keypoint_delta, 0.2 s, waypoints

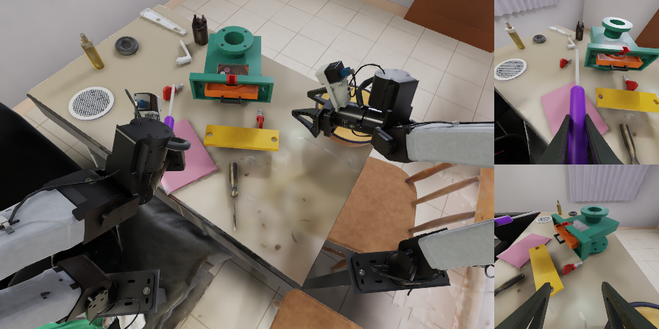R 154 464 407, -76 34 56, 59 0 80, 72. L -153 463 305, 1 53 85, 100 -5 2, 21. Camera 605, 4 89 46, 100 -4 0

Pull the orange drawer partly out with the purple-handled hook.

R478499492510502525518502507 L465517512489508494531504498
